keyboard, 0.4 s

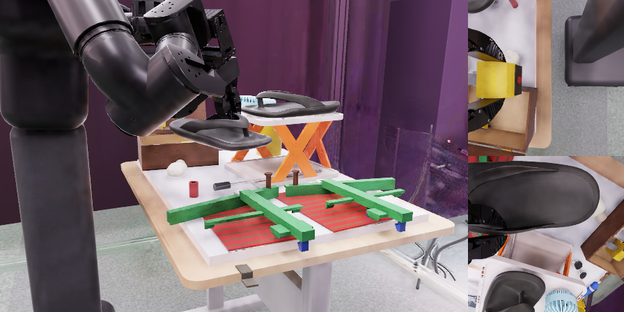R -5 148 972, 25 88 40, 59 -46 66, 10. L -226 166 1145, -1 100 0, -36 0 93, 54. Camera 336, 0 24 97, 100 0 0

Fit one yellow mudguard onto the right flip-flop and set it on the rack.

R> a1 x10 L> a6 r7 s12 e16 x40
